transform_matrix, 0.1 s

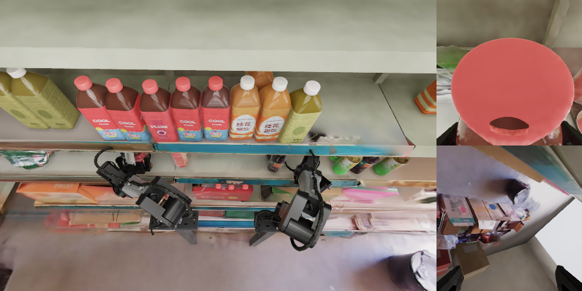R 106 -408 386, -16 -65 -74, 53 -69 49, 92. L 249 398 458, 91 -2 -41, -1 -100 3, 93. Camera -185 31 1297, 51 1 -86, 2 -100 0
right matrix: 0.832 0.531 -0.161 0.106 0.313 -0.689 -0.654 -0.408 -0.458 0.494 -0.739 0.386; gripper: 0.092
left matrix: 0.410 -0.007 0.912 0.249 0.021 -1.000 -0.017 0.398 0.912 0.026 -0.410 0.458; gripper: 0.093

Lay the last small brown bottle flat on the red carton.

right matrix: 0.833 0.530 -0.160 0.106 0.314 -0.689 -0.653 -0.408 -0.456 0.494 -0.740 0.386; gripper: 0.093
left matrix: 0.414 0.007 0.910 0.250 0.016 -1.000 0.000 0.400 0.910 0.014 -0.415 0.456
